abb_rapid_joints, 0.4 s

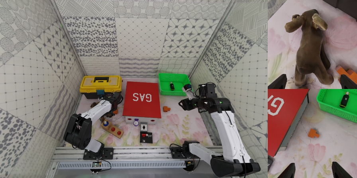R joints 1 61 78 -73 -11 -16, 247 -269 281, 54 20 -82, 34 -94 0, 59. L joints -23 85 57 -55 -37 -61, 286 292 110, 32 50 -81, 68 -71 -18, 84. Camera -132 80 886, 63 -2 -77, -1 -100 2
T_ROB_R: MoveAbsJ [1.3,61.3,78.3,-72.7,-10.9,-15.8], vmax, fine, tool0;
T_ROB_R: g_MoveTo 59.5;
T_ROB_L: MoveAbsJ [-23.2,85.3,57.1,-54.6,-37.0,-61.4], vmax, fine, tool0;
T_ROB_L: g_MoveTo 84.3;

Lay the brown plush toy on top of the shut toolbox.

T_ROB_R: g_MoveTo 60.1;
T_ROB_L: MoveAbsJ [-22.9,84.5,56.8,-54.1,-38.6,-61.4], vmax, fine, tool0;
T_ROB_L: g_MoveTo 84.8;
